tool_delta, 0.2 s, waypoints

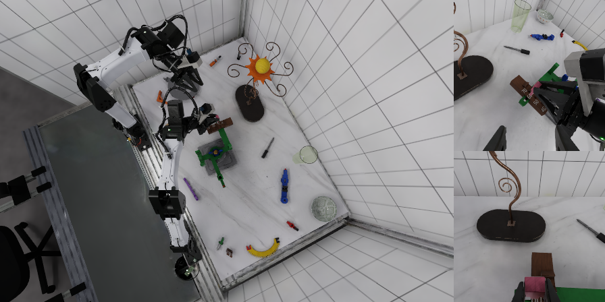R -56 802 291, 84 42 36, 41 -4 -91, 17. L -123 707 393, 69 47 -54, -42 -34 -84, 44. Camera 976, 0 98 17, 100 0 0

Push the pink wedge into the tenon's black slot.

R508495498501505509483 L500500500500500500499
